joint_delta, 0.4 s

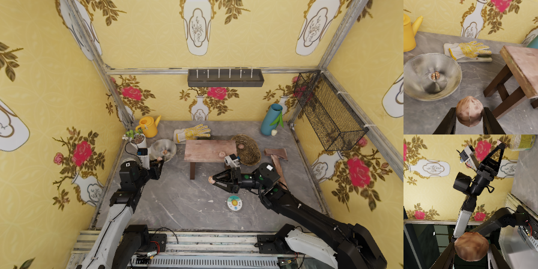R joints 36 63 32 33 -53 93, 177 -12 278, 1 100 1, -2 2 -100, 35. L joints 0 48 30 -7 21 -8, 306 251 195, 85 -34 -40, -25 -93 28, 28. Camera -95 25 890, 63 3 -77, 1 -100 -2

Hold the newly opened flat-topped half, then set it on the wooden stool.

R500500500500500502491 L568647595418251424490
